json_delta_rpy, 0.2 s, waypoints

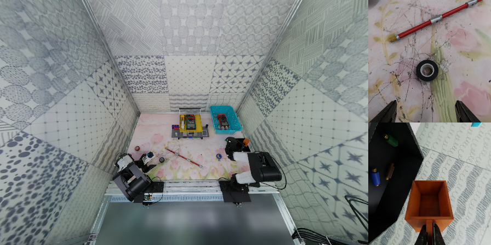R 283 -444 104, 40 -88 -25, 40 -8 91, 6. L 161 297 70, 38 -64 -67, -86 -51 0, 69. Camera -113 57 887, 63 -1 -77, -1 -100 0

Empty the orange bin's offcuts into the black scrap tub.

{"right": {"position": {"x": -17.0, "y": -1.7, "z": -6.1}, "rotation": {"roll": 12.6, "pitch": -21.2, "yaw": -9.2}, "grip": 0.00}, "left": {"position": {"x": 0.0, "y": -0.2, "z": 0.1}, "rotation": {"roll": -0.1, "pitch": -0.1, "yaw": 0.0}}}
